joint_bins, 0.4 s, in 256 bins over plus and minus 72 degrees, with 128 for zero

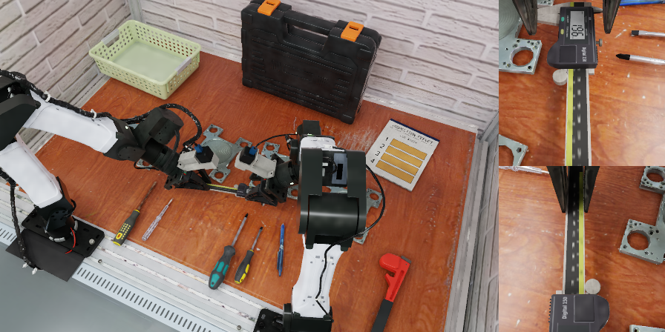R joints 16 104 62 -41 -47 -80, 264 -72 64, -19 72 -67, 97 25 0, 55. L joints -36 85 34 4 29 29, 231 37 55, 18 -73 -66, -97 -24 0, 16. Camera -236 -295 882, 55 25 -80, 42 -91 0

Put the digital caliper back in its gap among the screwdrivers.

125 125 131 120 128 125 156 128 128 128 128 127 128 0
